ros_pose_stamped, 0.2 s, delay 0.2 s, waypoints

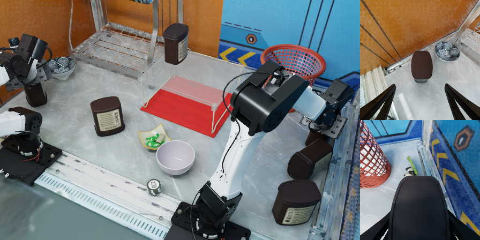R 440 -499 82, 68 -15 -72, -21 -98 0, 72. L 156 420 149, 45 65 -61, 83 -56 1, 94. Camera -437 -434 807, 66 32 -68, 44 -90 0
right_pose: {position: {x: 0.4401, y: -0.4993, z: 0.0824}, orientation: {x: 0.921, y: -0.098, z: 0.375, w: 0.041}}
right_gripper: {position: 0.0718}
left_pose: {position: {x: 0.1561, y: 0.4204, z: 0.1492}, orientation: {x: -0.792, y: -0.419, z: -0.394, w: 0.204}}
left_gripper: {position: 0.0944}

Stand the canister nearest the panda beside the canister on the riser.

right_pose: {position: {x: 0.4416, y: -0.4826, z: 0.1546}, orientation: {x: 0.915, y: -0.094, z: 0.389, w: 0.043}}
right_gripper: {position: 0.0308}
left_pose: {position: {x: 0.1579, y: 0.4182, z: 0.1491}, orientation: {x: -0.794, y: -0.412, z: -0.400, w: 0.197}}
left_gripper: {position: 0.0950}
